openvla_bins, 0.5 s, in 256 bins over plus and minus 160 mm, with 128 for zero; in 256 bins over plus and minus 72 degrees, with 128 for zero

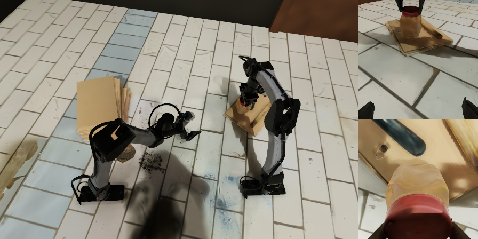R 356 -107 1071, 4 47 88, 16 87 -47, 61. L 79 25 1009, 89 -17 43, 38 79 -48, 91. Camera 991, 1 -51 -86

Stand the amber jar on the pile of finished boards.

130 127 129 128 126 126 60 127 127 128 128 128 128 255
